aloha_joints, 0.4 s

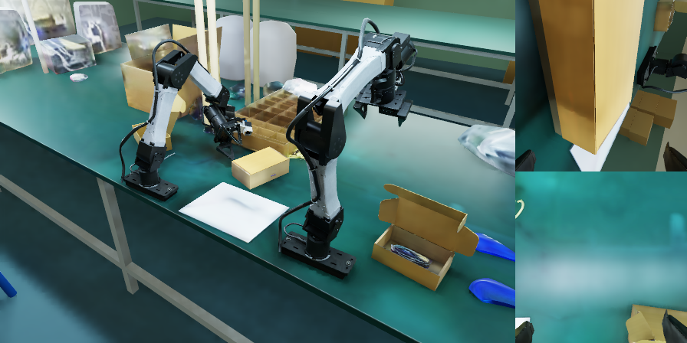R joints -12 77 99 -85 -5 -11, 272 -353 323, 47 -1 -88, 0 -100 1, 92. L joints -7 116 70 -69 58 29, 260 137 82, -33 -81 -49, -17 -46 87, 92. Camera -732 -579 785, 71 44 -55, 53 -85 0
[-0.114, 2.031, 1.220, -1.209, 1.006, 0.501, 1.00, -0.212, 1.344, 1.728, -1.481, -0.082, -0.190, 1.00]

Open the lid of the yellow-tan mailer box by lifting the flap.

[-0.129, 2.063, 1.195, -1.170, 1.066, 0.507, 1.00, -0.212, 1.344, 1.728, -1.481, -0.082, -0.190, 1.00]
